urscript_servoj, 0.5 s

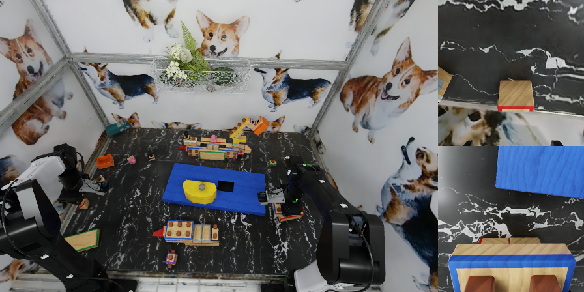R joints -4 92 63 -61 -1 -92, 278 -314 74, 0 1 -100, 100 1 0, 63. L joints 27 104 76 -57 -14 108, 296 493 75, -3 25 -97, -99 -17 -1, 52. Camera -49 -51 803, 65 0 -76, 2 -100 2
servoj([-0.0655, 1.5987, 1.1013, -1.0615, -0.0229, -1.6080]) # right
rq_move(80) # right
servoj([0.4670, 1.8219, 1.3260, -0.9896, -0.2379, 1.8769]) # left
rq_move(113) # left

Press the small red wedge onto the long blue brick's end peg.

servoj([-0.0680, 1.6000, 1.0905, -1.0504, -0.0227, -1.6119]) # right
rq_move(194) # right
servoj([0.4724, 1.8339, 1.2990, -0.9546, -0.2474, 1.8819]) # left
